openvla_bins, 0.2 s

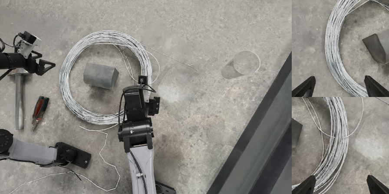R -9 6 565, 9 -36 93, 99 8 -7, 84. L -458 -169 606, 35 -28 89, 81 56 -14, 84. Camera 727, -4 -13 -99

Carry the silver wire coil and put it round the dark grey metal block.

128 128 128 128 128 128 236 128 128 128 128 128 129 235
